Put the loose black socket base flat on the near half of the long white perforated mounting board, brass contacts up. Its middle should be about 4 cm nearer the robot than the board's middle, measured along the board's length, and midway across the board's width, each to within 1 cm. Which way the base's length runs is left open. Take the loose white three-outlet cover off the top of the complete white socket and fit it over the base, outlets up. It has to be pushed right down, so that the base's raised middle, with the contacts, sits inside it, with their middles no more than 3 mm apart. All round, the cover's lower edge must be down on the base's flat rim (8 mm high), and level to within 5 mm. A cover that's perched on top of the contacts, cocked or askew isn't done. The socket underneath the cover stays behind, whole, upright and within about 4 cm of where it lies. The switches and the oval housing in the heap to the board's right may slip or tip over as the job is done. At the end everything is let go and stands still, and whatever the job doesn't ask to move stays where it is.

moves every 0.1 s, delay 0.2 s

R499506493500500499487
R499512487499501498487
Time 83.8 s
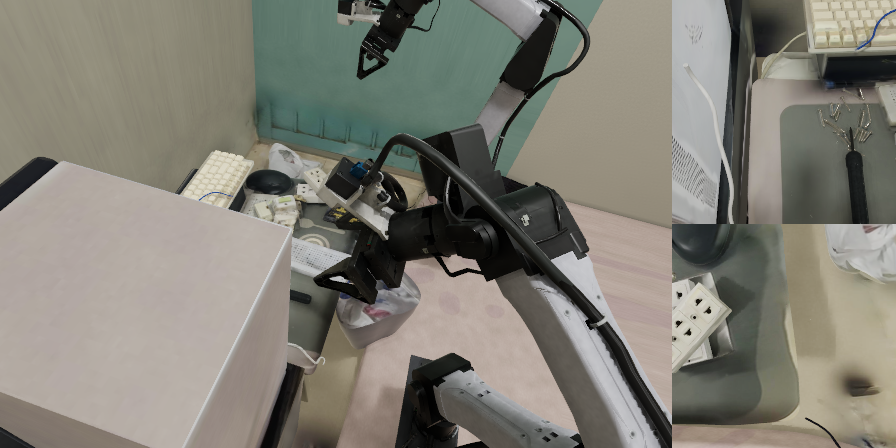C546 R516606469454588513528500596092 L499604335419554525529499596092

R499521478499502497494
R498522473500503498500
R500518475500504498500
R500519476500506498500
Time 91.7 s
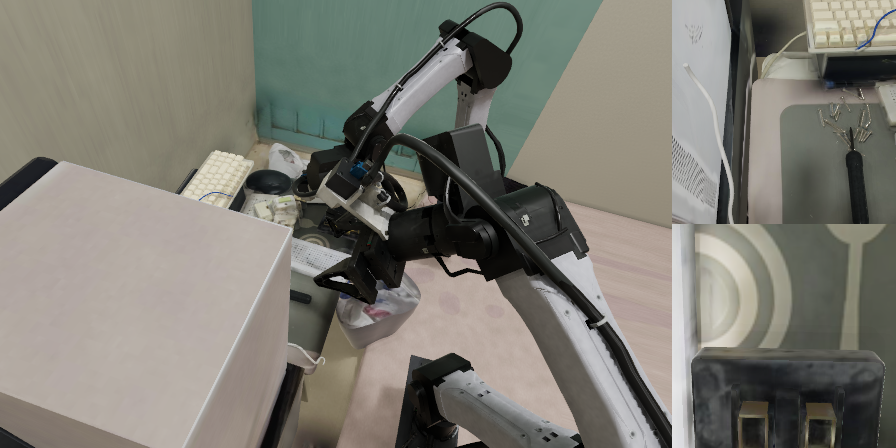C546 R503669405482598507532499595052 L499604335419554525529499596092

R482492475502504505490
R484492480503504504490
R487491487503503504490
R489495491503503504490
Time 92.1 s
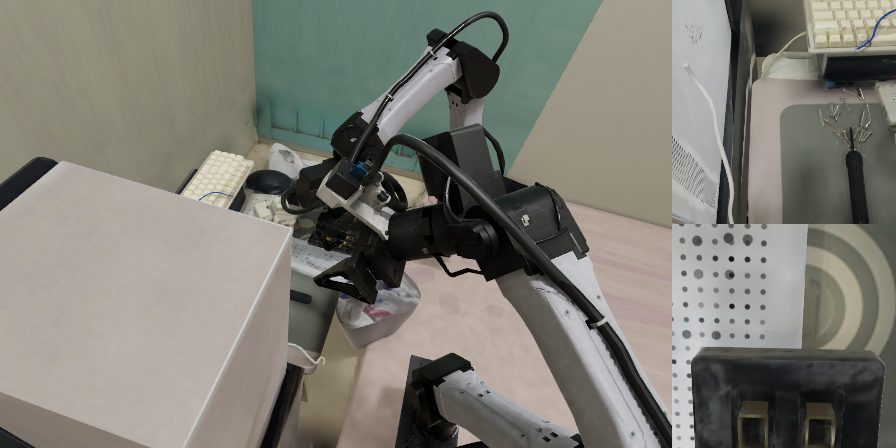C546 R498668396482598507533499594052 L499604335419554525529499596092

R492498495503503504490
R493501495503502504490
R493501495503502504490
R492500495502502505490
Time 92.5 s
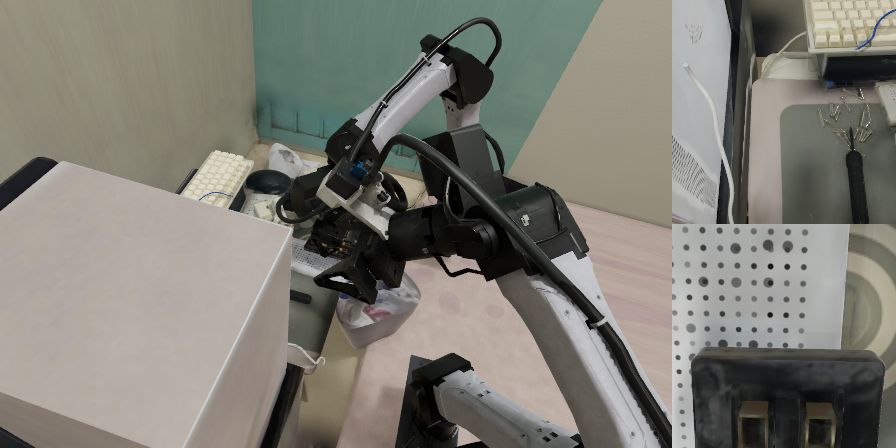C546 R497670393483598508535498594052 L499604335419554525529499596092

R492501495502502505490
R492501495503501505490
R495501497503501503490
R495499499503501503490
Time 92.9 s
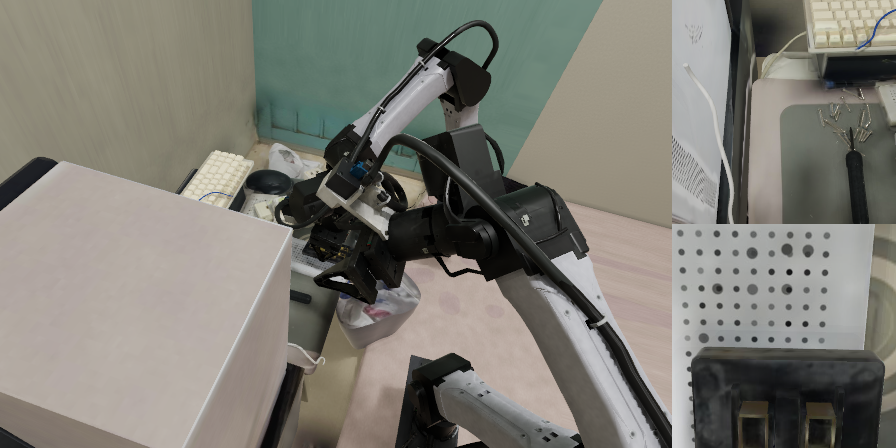C546 R496672391481598507535500594052 L499604335419554525529499596092

R494495499503502504490
R494494499502502504490
R494494499502502504490
R494494499502501504490
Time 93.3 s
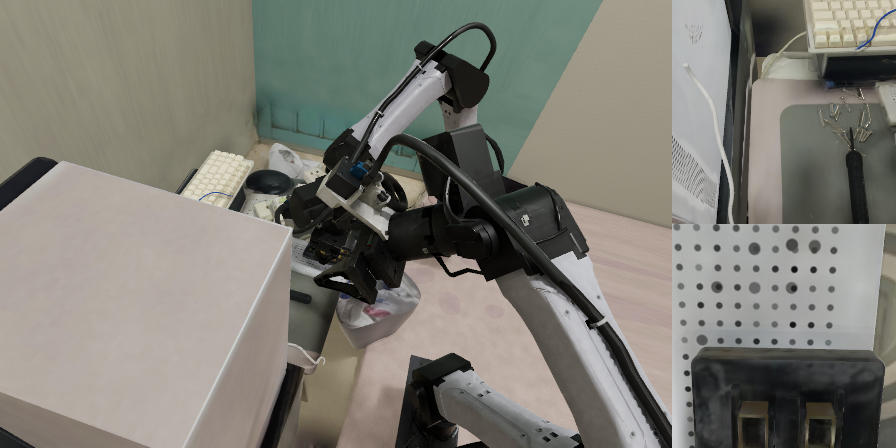C546 R496673391482598508535499594052 L499604335419554525529499596092

R494494499502501504490
R495495499501501503490
R497497499
hold
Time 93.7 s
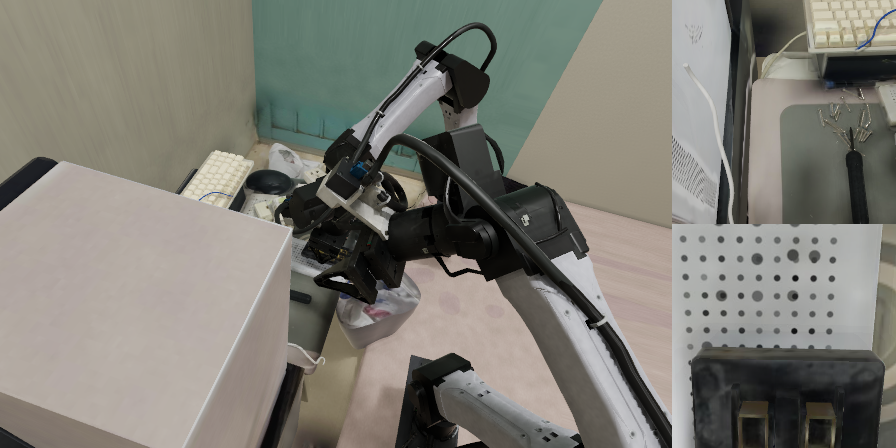C546 R495672391480597510536498593052 L499604335419554525529499596092

hold
hold
hold
R500504498500499500490
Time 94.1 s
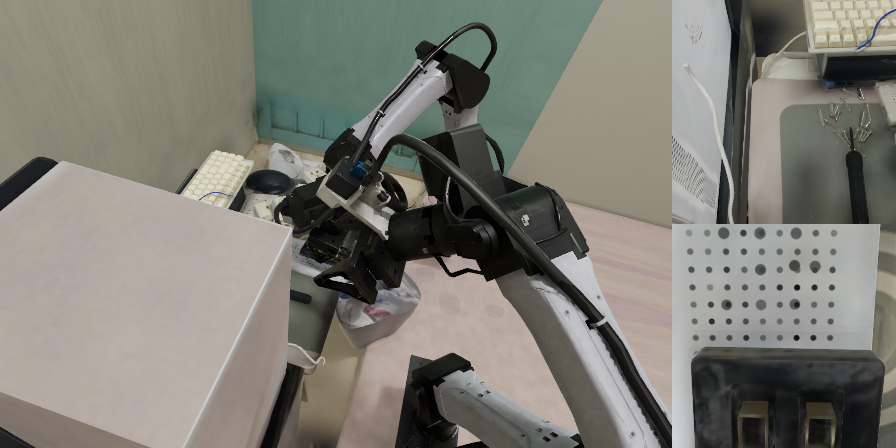C546 R495672391479597510536498593052 L499604335419554525529499596092

R499506496
R499509495500498500490
R500509496
R500509498
R501510500
R502511501
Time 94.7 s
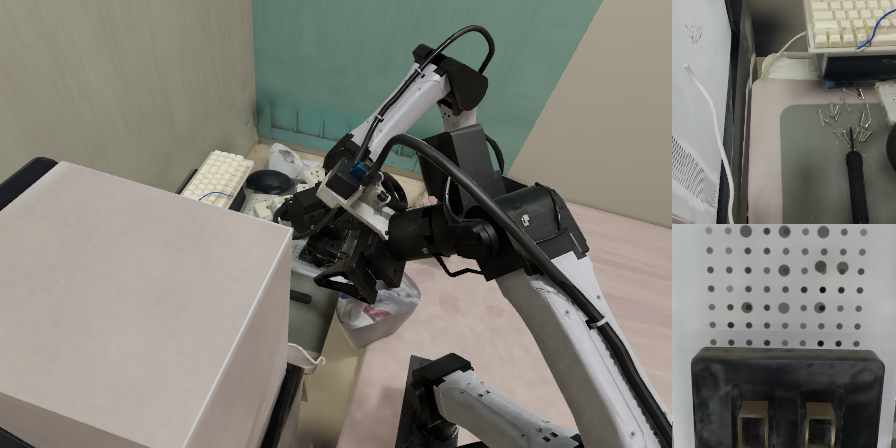C546 R494673389478597510535499593052 L499604335419554525529499596092

R504510503
R506509504502498497490
R506508504502498497490
R506508504502499498490
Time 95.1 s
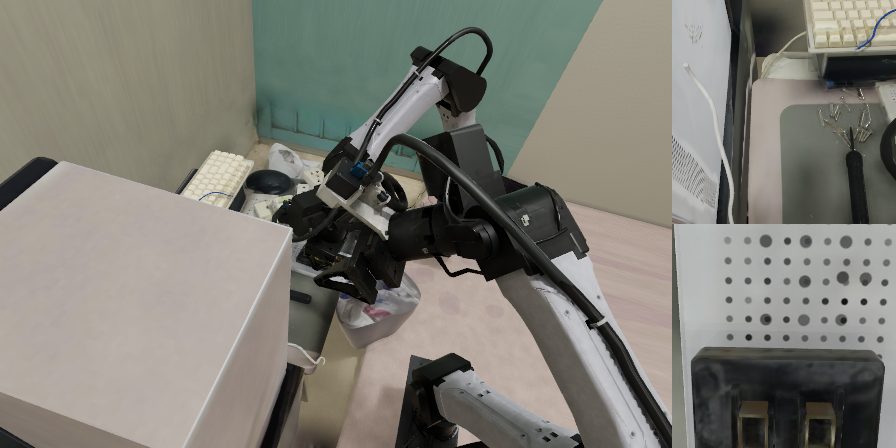C546 R493674388477597509535500594052 L499604335419554525529499596092

R506507504
R506506504
R506506504
R505505504
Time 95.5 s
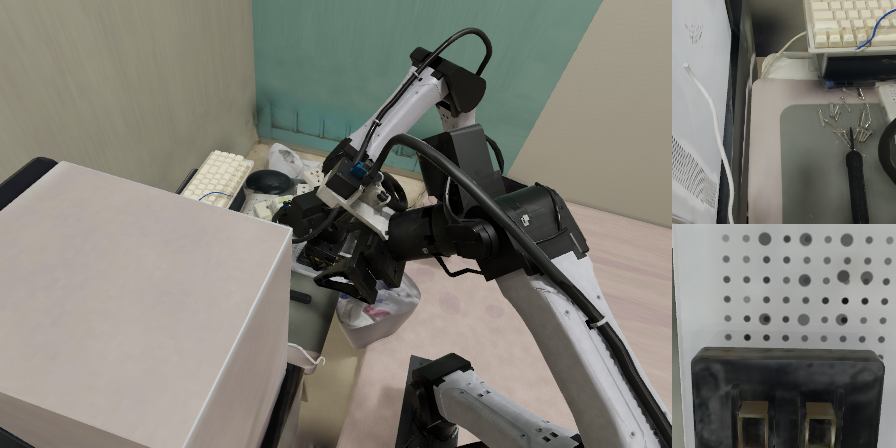C546 R493675389477597509535500594052 L499604335419554525529499596092

R503504502
R502502501
hold
hold
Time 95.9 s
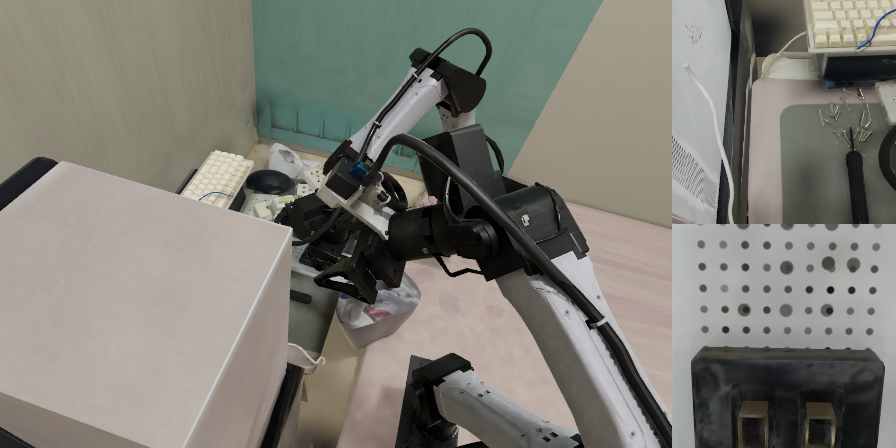C546 R494676389478597510535498594052 L499604335419554525529499596092

hold
hold
R501501501499499499527
R501501501499500499527
R502501502500500499516
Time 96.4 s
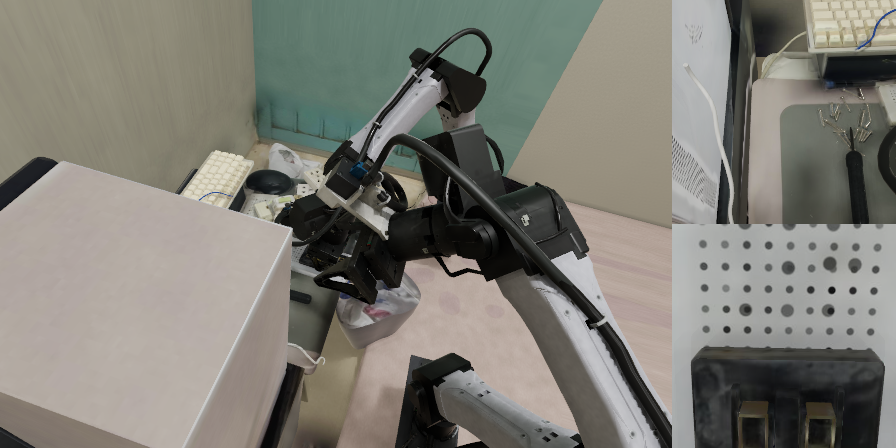C546 R494676389478597510535498594056 L499604335419554525529499596092

R502501502
R502500502
R502500501
R498492499
R495484496
R490473493
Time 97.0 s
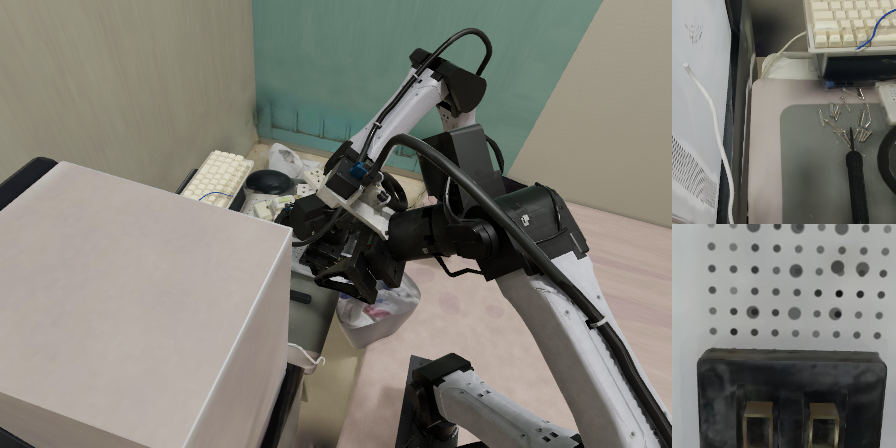C546 R494676389478597510534498594077 L499604335419554525529499596092

R484464488497500503500
R483459501496505504500
R486457518495510504500
R488460531495515504500
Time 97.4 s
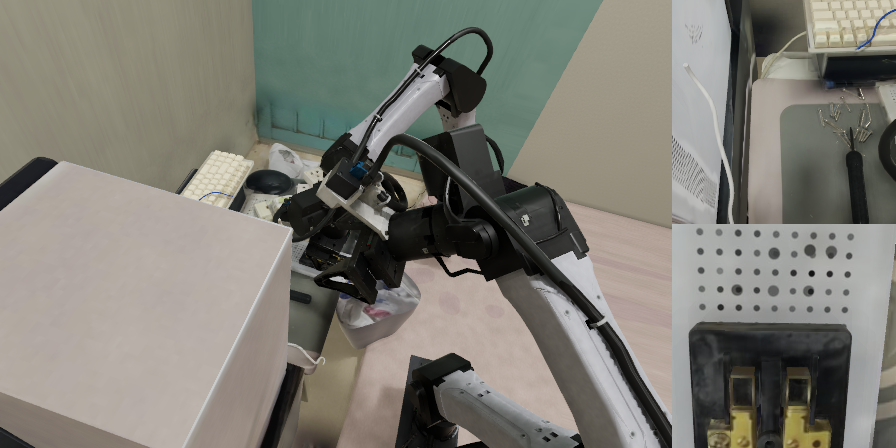C546 R495671390482598513534494594077 L499604335419554525529499596092

R486458535494517507500
R488460534494517508500
R492470522495513506500
R496475525496513505500
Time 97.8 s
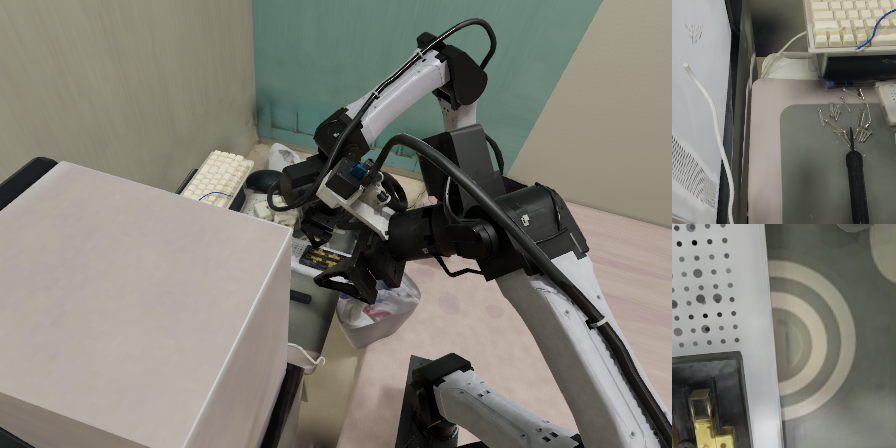C546 R494664401485598515545493589077 L499604335419554525529499596092

R498476530496514503500
R498473538496517503500
R496475527496513505500
R496476526496513505500
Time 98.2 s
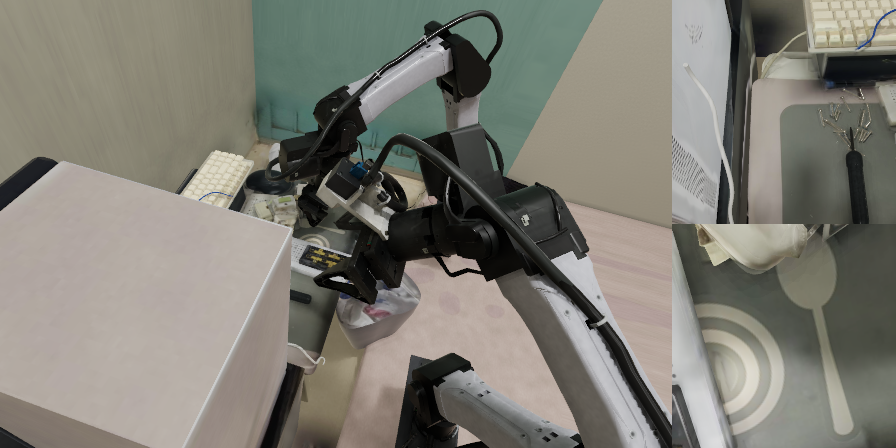C546 R494659411488598515556494582077 L499604335419554525529499596092

R498476530497514504500
R499474539497516504500
R496475527497513505500
R495474525497512506500
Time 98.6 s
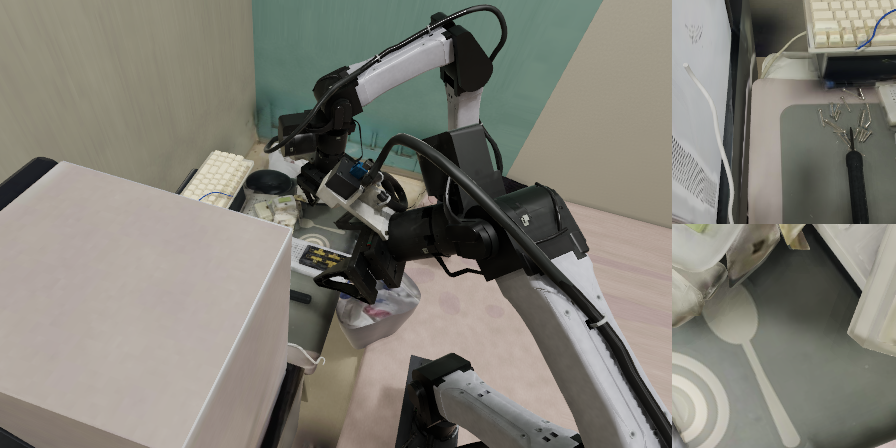C546 R495656422491598516567494574077 L499604335419554525529499596092

R495475524497512506500
R493473527497513507500
R491471524498511508500
R489471518498509508500
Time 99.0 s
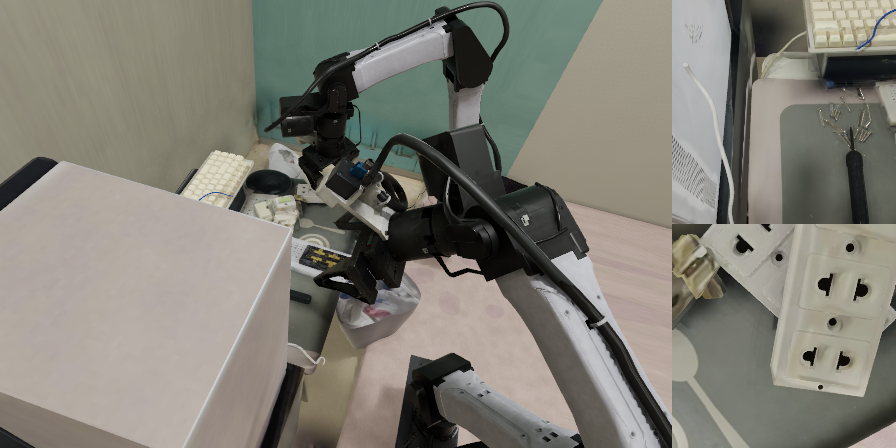C546 R496654432495599516575493566077 L499604335419554525529499596092

R489475514498508508500
R489480512498507509500
R489483511498506508500
R491484510498506507500
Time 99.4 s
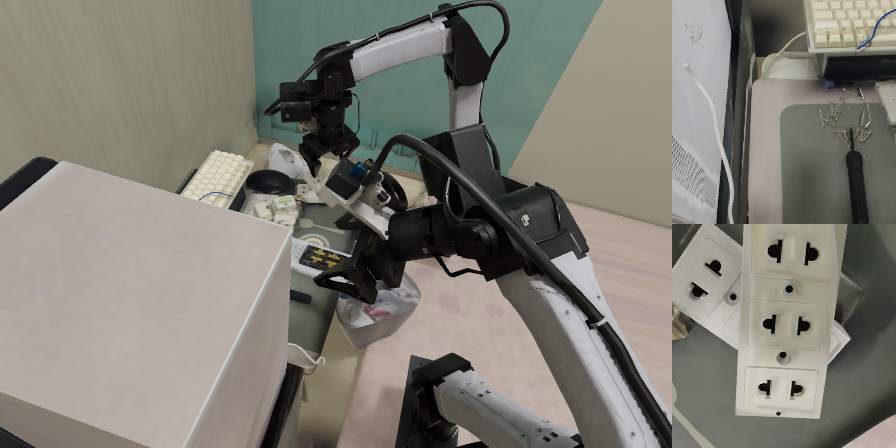C546 R497652438497599516580492560077 L499604335419554525529499596092

R491485509499505507500
R491486509499505507500
R491486509499505507500
R491486507499504507500
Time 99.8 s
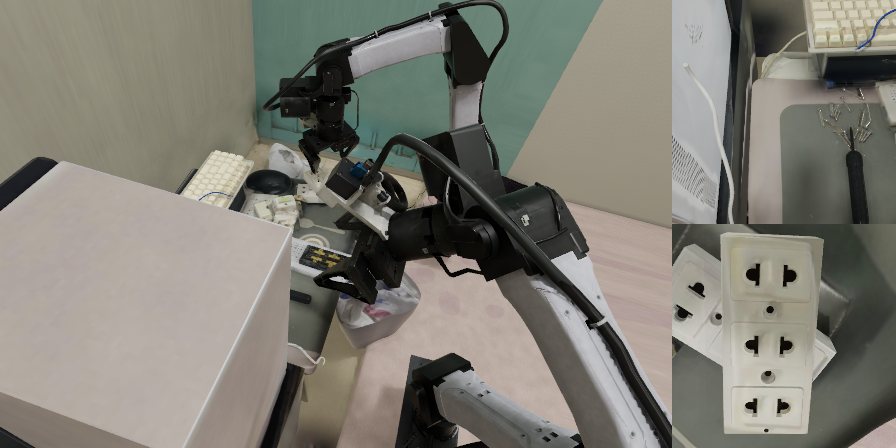C546 R497652441498599516582493557077 L499604335419554525529499596092

R491487504499503507500
R491487502499503507500
R491486502499502507500
R492486502499503507500
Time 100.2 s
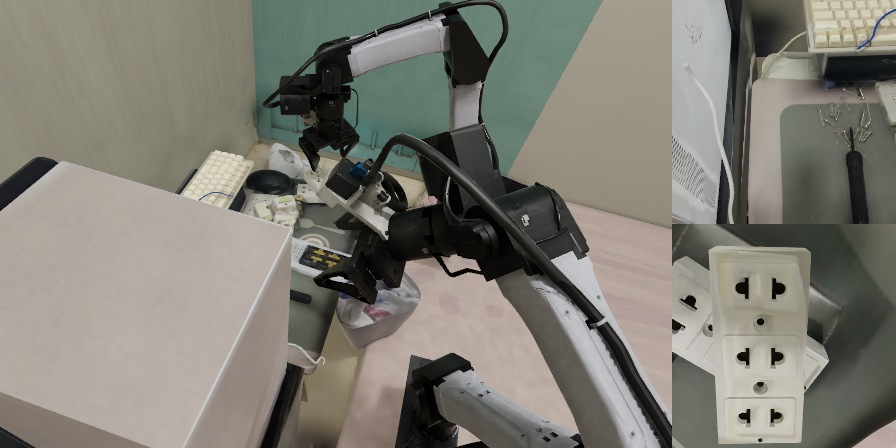C546 R496652443498599516583493555077 L499604335419554525529499596092

R492486502499502507500
R493487502500502506500
R494489501500502505500
R494492500500501504500
R495495500
R497497501
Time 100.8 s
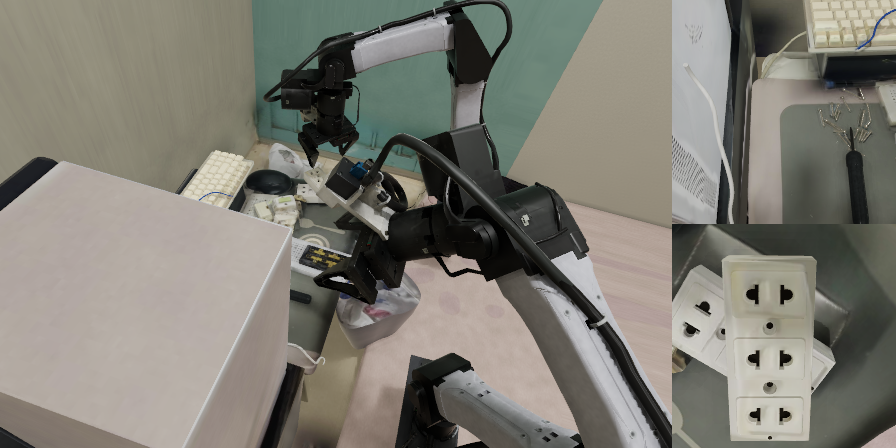C546 R496649443494599515584497554077 L499604335419554525529499596092

R499498501
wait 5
R498508502
R497516505
R499530508
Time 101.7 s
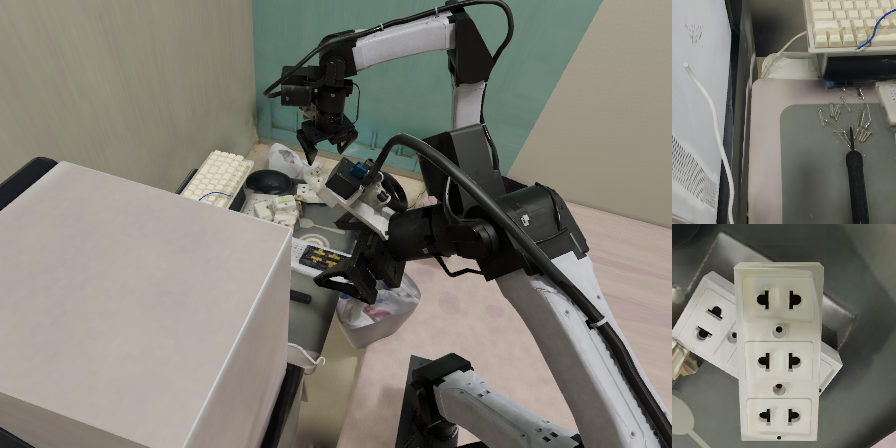C546 R494648443491598515585499553077 L499604335419554525529499596092

R505542509500500494500
R509539507500499492500
R509540504500498491500
R509542502500498491500
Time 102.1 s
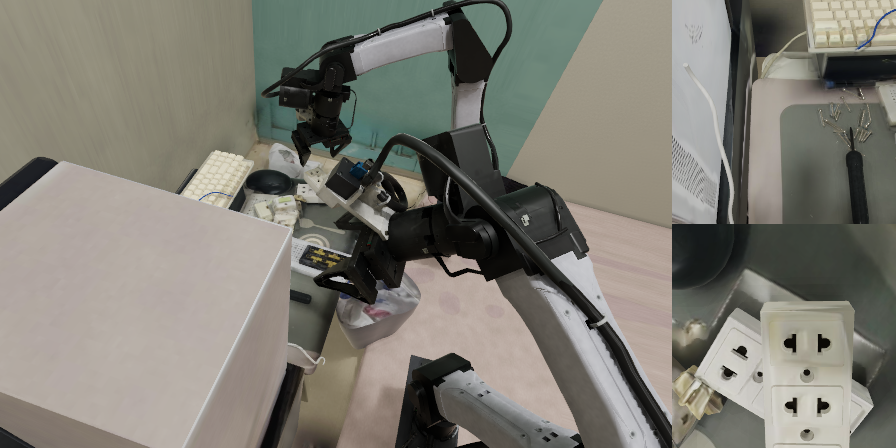C546 R490652446485598515586505551077 L499604335419554525529499596092

R511544501500497490500
R513538501500497490500
R512534500500497491500
R512532500500498491500
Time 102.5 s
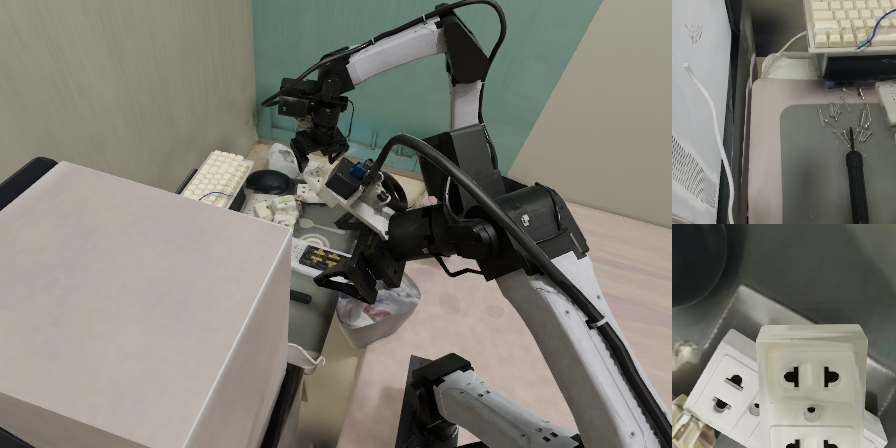C546 R489659447485598515586505551077 L499604335419554525529499596092

R512533499500498491500
R513533499500498490500
R513532499500498491500
R513532499500498491500
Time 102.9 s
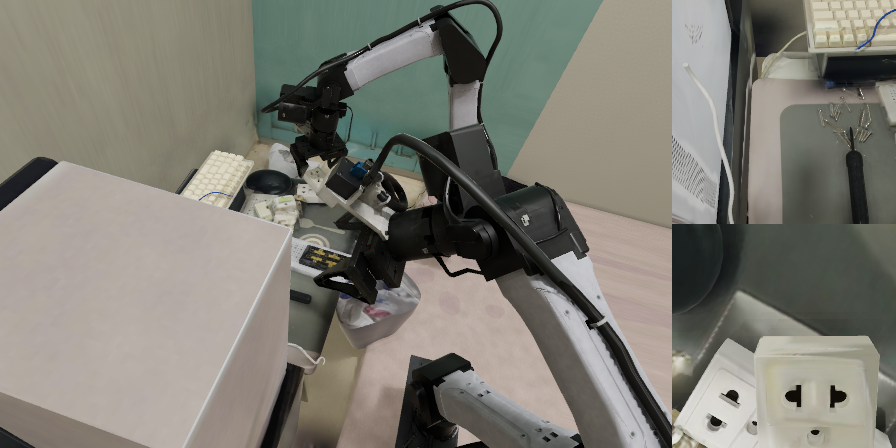C546 R488662447485598515586505551077 L499604335419554525529499596092

R514530499500498491500
R514527499500498491500
R514525499500498491500
R514523499500498491500
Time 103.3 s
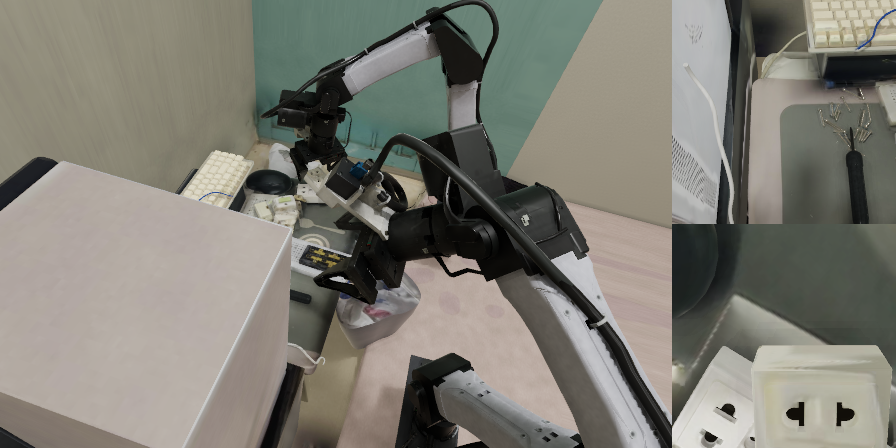C546 R488665447485598515586505551077 L499604335419554525529499596092

R514523499500498491500
R514523499500498491500
R511519500500498493500
R506510500500498496500
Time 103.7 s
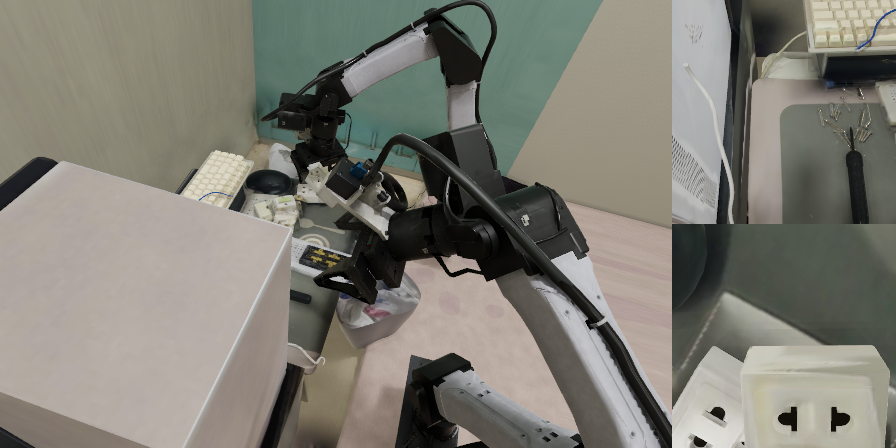C546 R489667447488598515586503551077 L499604335419554525529499596092

R502503500
hold
hold
R501501500500500500460
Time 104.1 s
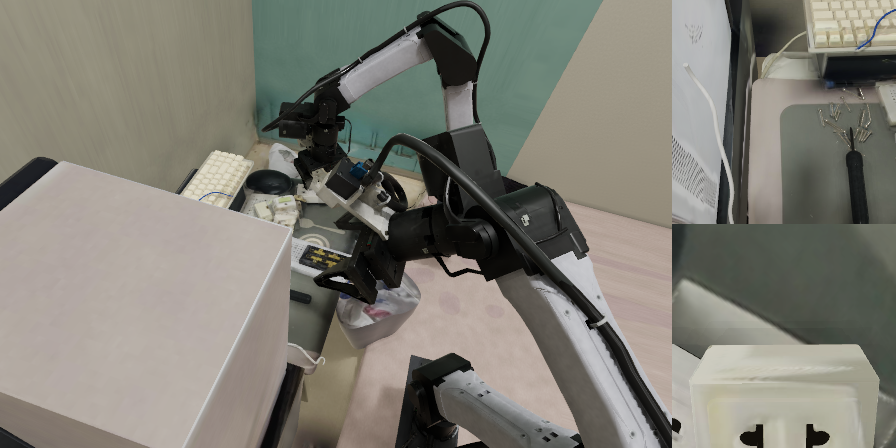C546 R491670447492598515585499553077 L499604335419554525529499596092

R501501500500501500460
R500500500500501500480
R500500500500501500490
R500500500500501500491
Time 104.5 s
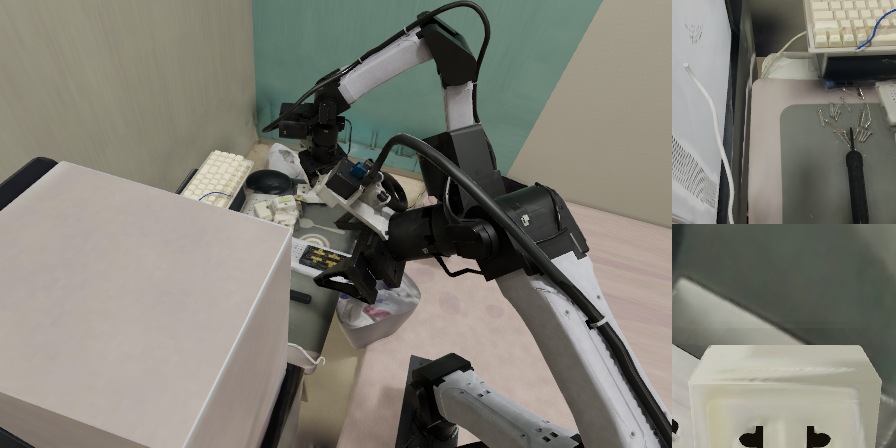C546 R492671447492598515585498553046 L499604335419554525529499596092

R500500500500501500491
R497491500
R495483500
R491472499
R486463498500500503490
R488469483500495505490
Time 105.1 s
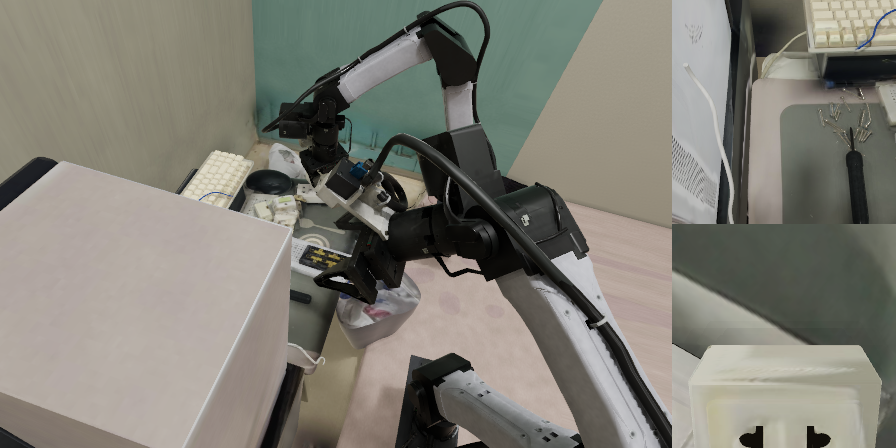C546 R493669447495599515585496553046 L499604335419554525529499596092

R492479468500490505490
R497485460500488504490
R499485455499486503490
R500485456499486504490
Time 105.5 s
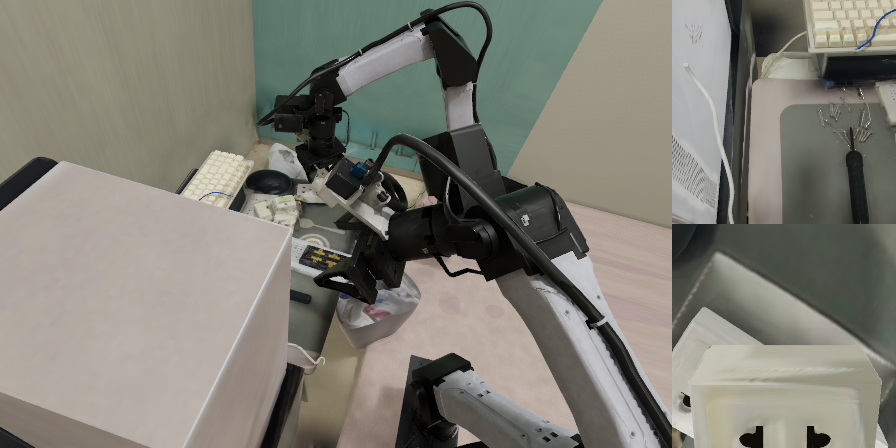C546 R491664442494599515582496557046 L499604335419554525529499596092

R501485454499486504490
R500485466499490504490
R500485466499490504490
R500485463499489504490
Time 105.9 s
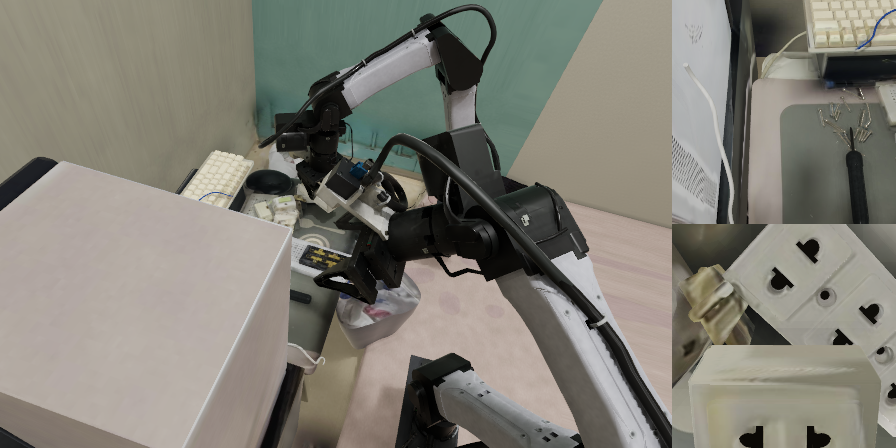C546 R492664429492599514572496569046 L499604335419554525529499596092

R500485453499486504490
R498485465499489504490
R496486465499490504490
R497488462499489503490
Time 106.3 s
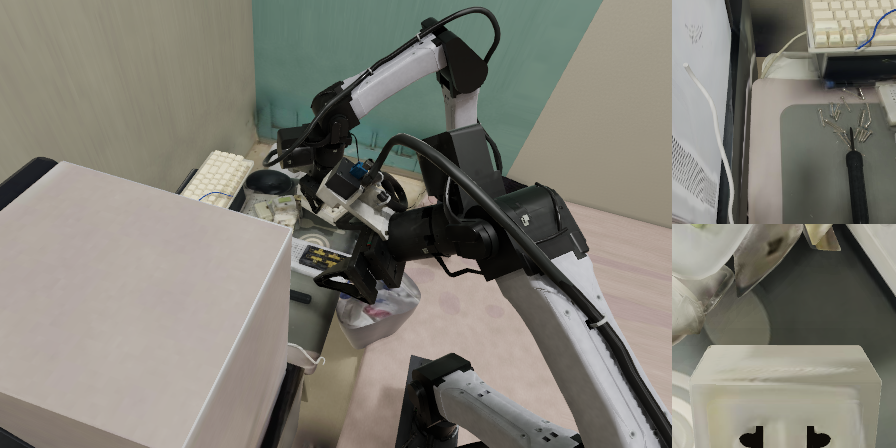C546 R493664417490599513563496578046 L499604335419554525529499596092

R498490452499486503490
R499491464499489503490
R499492467499489502490
R498492467499489502490
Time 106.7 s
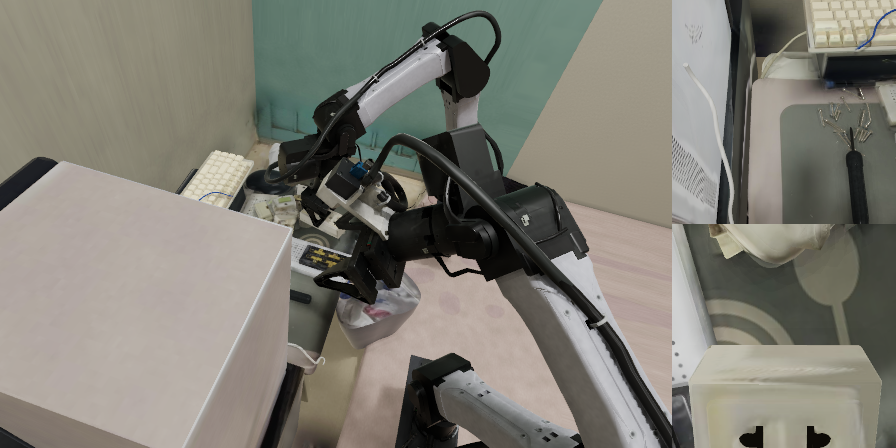C546 R494663405487599510552498585046 L499604335419554525529499596092

R499493464499488502490
R500493466499488502490
R499492475499491502490
R498496481499493502490
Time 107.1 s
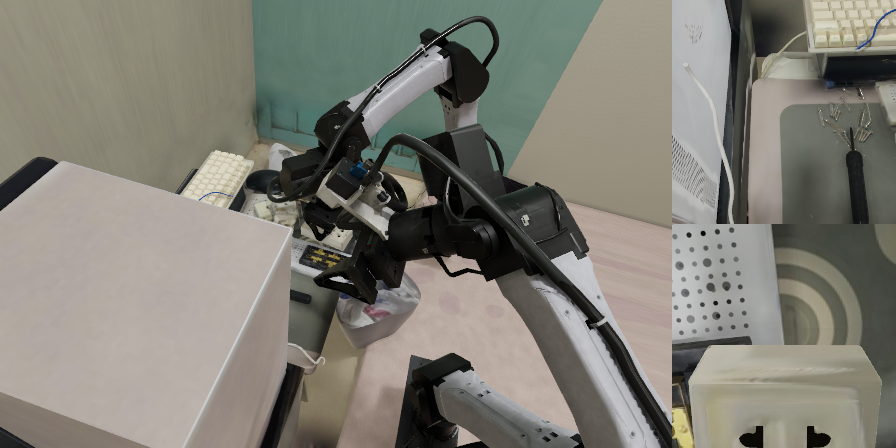C546 R495663397487599510544497590046 L499604335419554525529499596092

R497499485499495502490
R497501486499496502490
R497502486499496502490
R498502487499496502490
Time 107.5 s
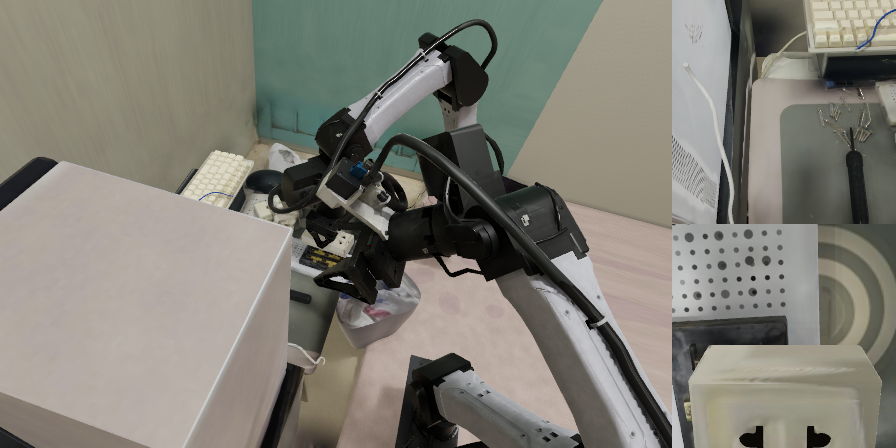C546 R495664394487599509541497591046 L499604335419554525529499596092

R499503488499496502490
R500504489499496501490
R502505491500496500490
R504504492501497500490
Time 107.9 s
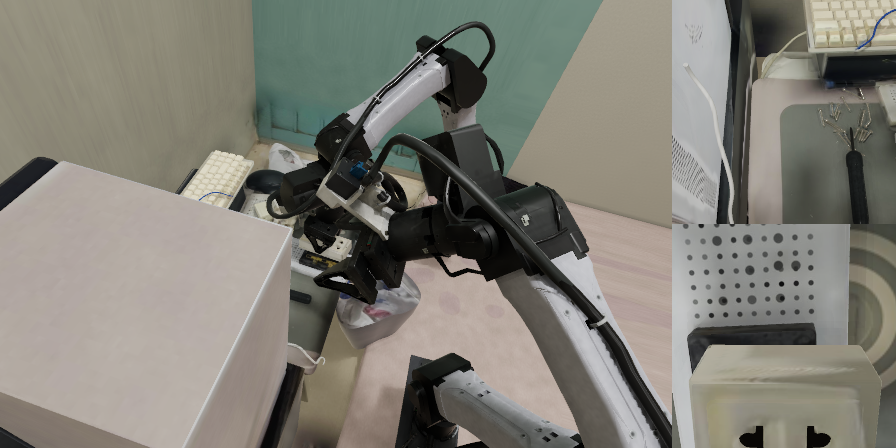C546 R494666392485598508540499592046 L499604335419554525529499596092

R504502493500497500490
R503501494500497500490
R503500495
R503500495
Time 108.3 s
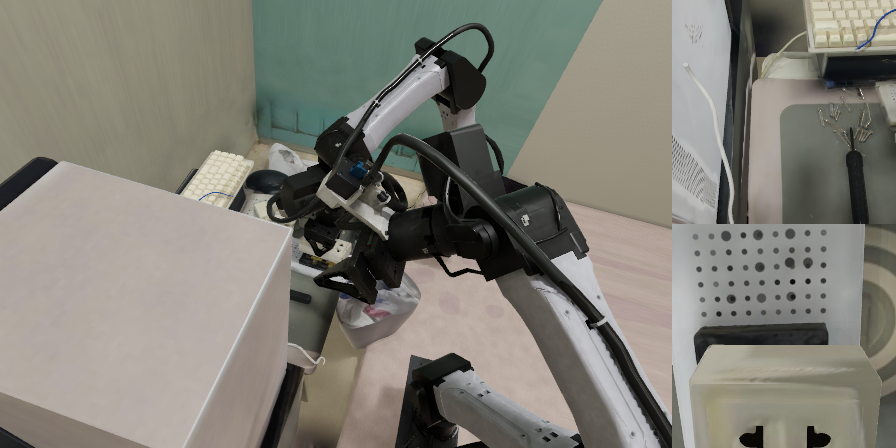C546 R494667391485599508539498592046 L499604335419554525529499596092

R502500495
R501499496
R500499498
hold
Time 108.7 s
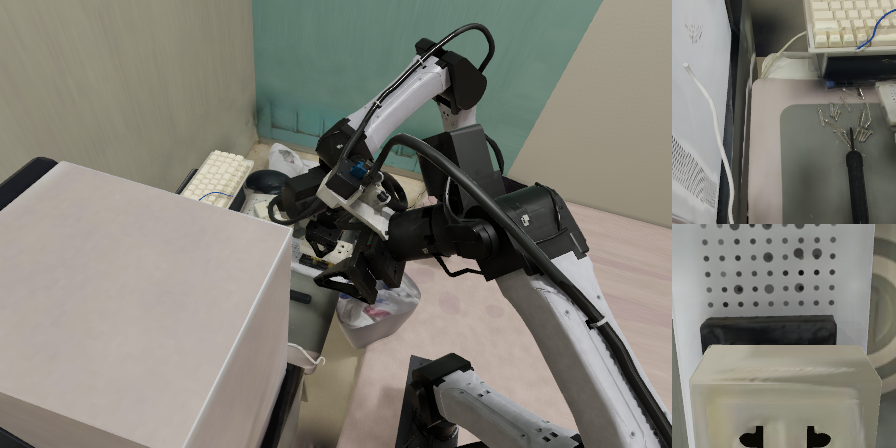C546 R495667390485599508538498593046 L499604335419554525529499596092

hold
R499502498
R498505498500499501490
R498505498
R499506499500498501490
R499508499
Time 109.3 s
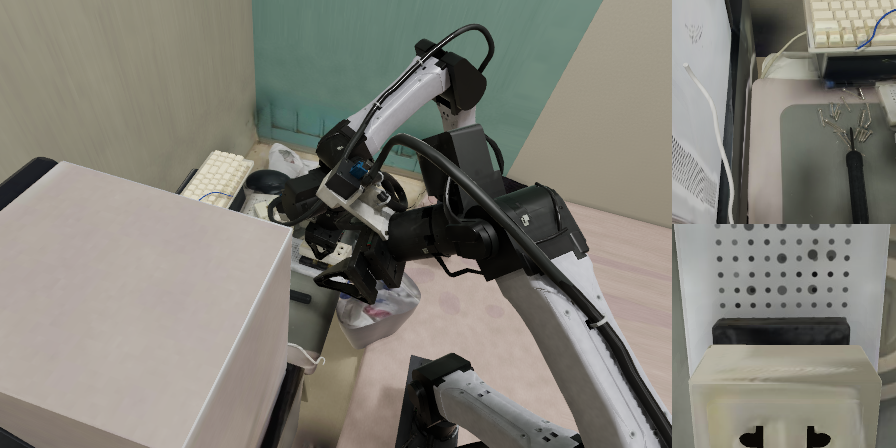C546 R494668389484598507537499593046 L499604335419554525529499596092

R500507500
R501506501
R501504502
R501502502
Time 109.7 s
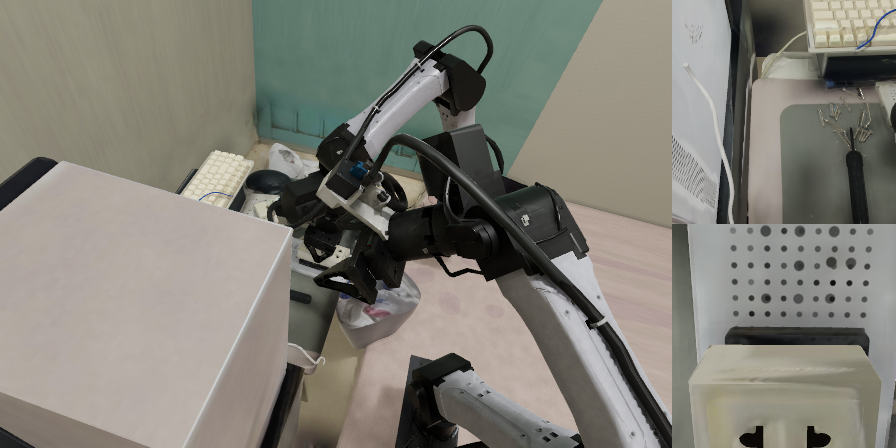C546 R494669388483598506535500593046 L499604335419554525529499596092

R501502501
R501502501
R501502501
hold
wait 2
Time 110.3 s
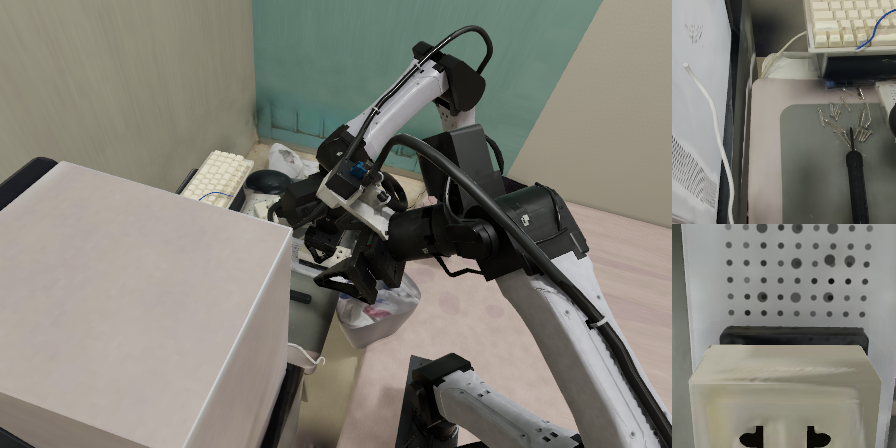C546 R494670389483598507535500594046 L499604335419554525529499596092

hold
R500501502
R500501503
R501503503501500500490
R500503503501501500490
R500503502502501499490
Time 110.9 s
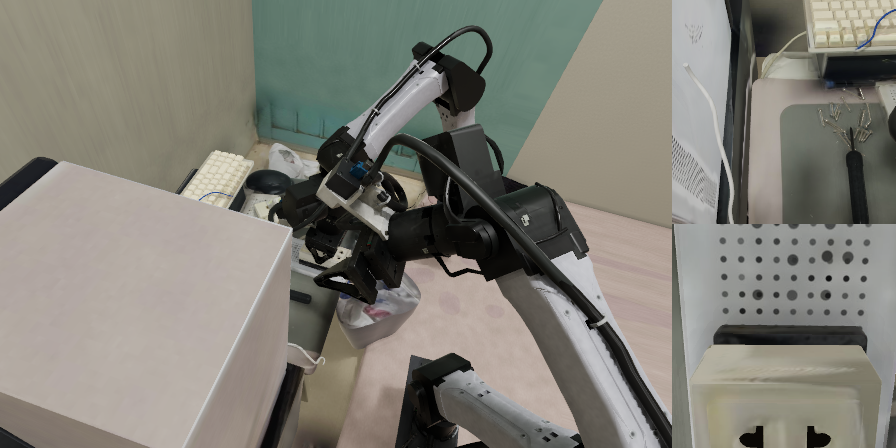C546 R494671389484598507535499594046 L499604335419554525529499596092

R500505502
R499505502
R499504502502501499490
R499503502
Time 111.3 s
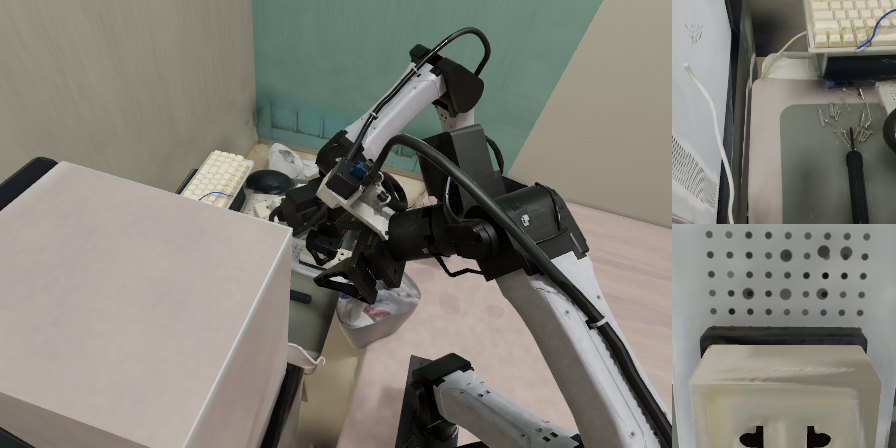C546 R495672389485599508535498594046 L499604335419554525529499596092

R499503502
R499503502
R499503502
R499503502
R499503502
R499503502
R499503502
R499502502
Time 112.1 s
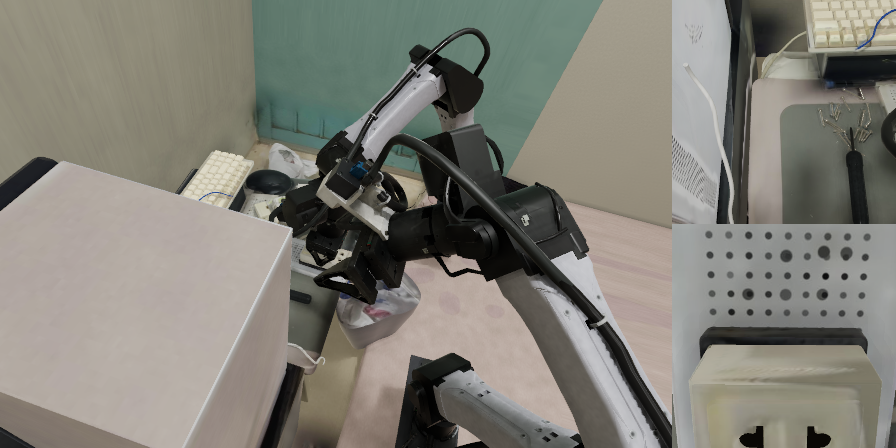C546 R495672389485599508535497594046 L499604335419554525529499596092

R499502502
R499503502
R500503502
R500503502
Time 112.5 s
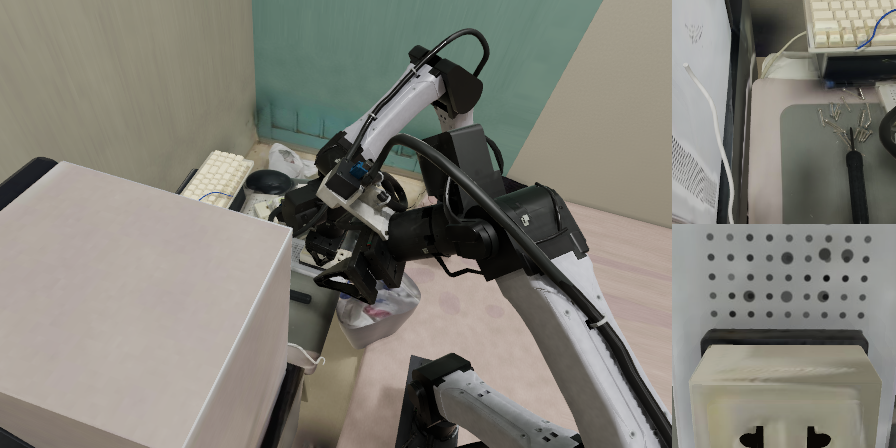C546 R494672389485599509535497594046 L499604335419554525529499596092

R500502502500500500538
R500502502500500500538
R500500502500500500521
R499494501
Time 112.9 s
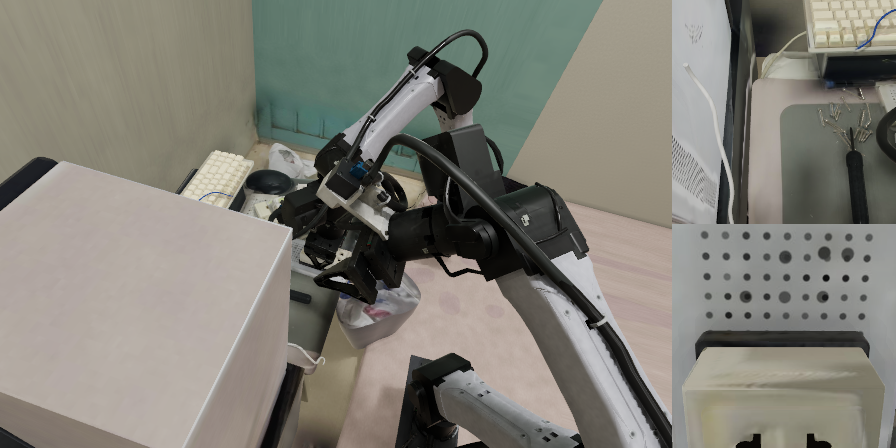C546 R495674389487599510535496594071 L499604335419554525529499596092

R498493500
R499494500
R496486497
R493479495
R489469493
R485463491498500504500
R489454493498500504500
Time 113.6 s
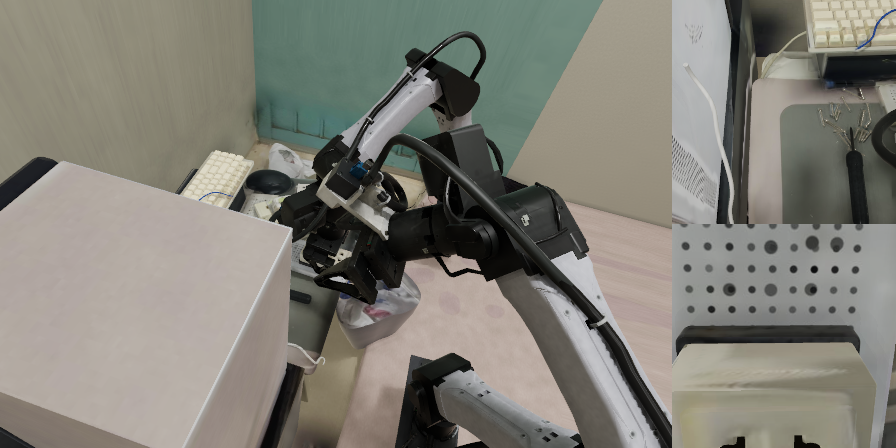C546 R495673390488599511535494594082 L499604335419554525529499596092

R495446497498500503500
R498443499497500504500
R499441499496500506500
R498454498496500506500
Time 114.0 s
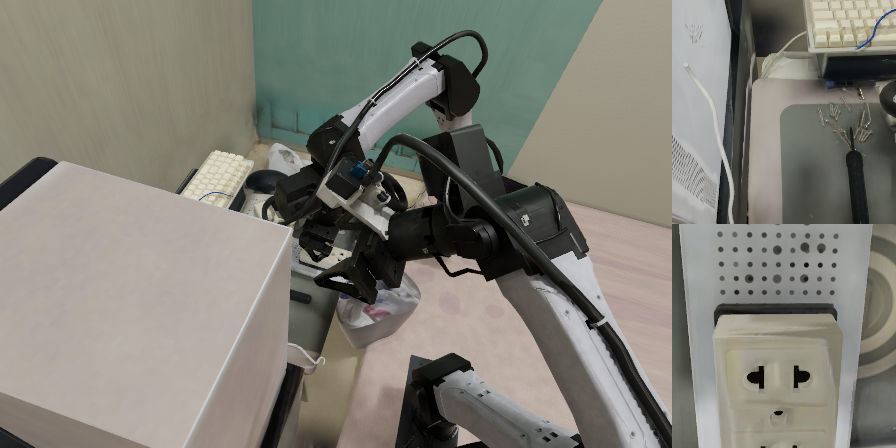C546 R495660389490599512535492593082 L499604335419554525529499596092

R495469497496500506500
R495481497497500504500
R497486498498500503500
R497486498498500503500
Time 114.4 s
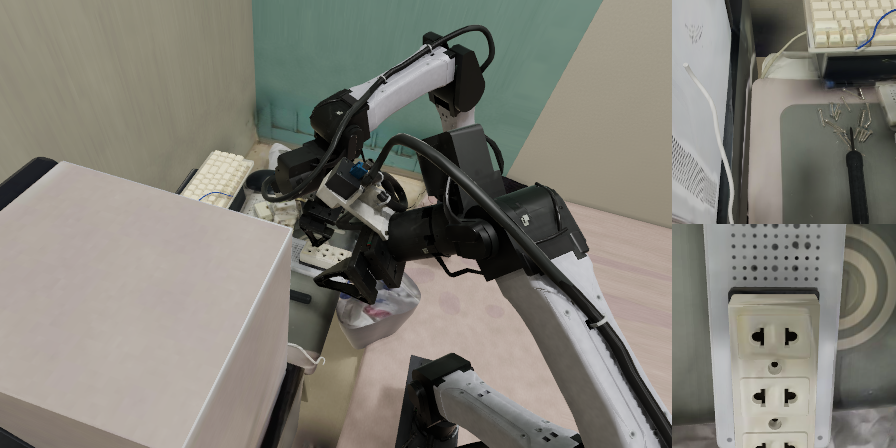C546 R495652390488599511535494594082 L499604335419554525529499596092

R496486498498500503500
R497488498498500503500
R498491498498500503500
R500494499
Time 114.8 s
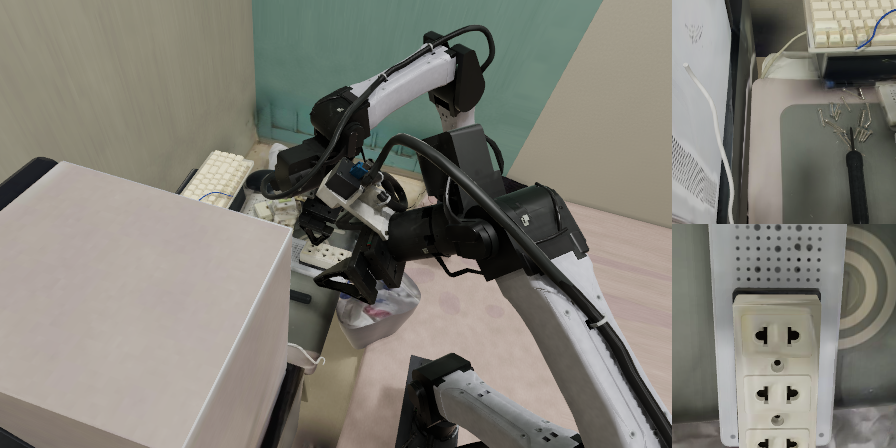C546 R494650389487599510535495594082 L499604335419554525529499596092

R500497501
R500499501
hold
hold
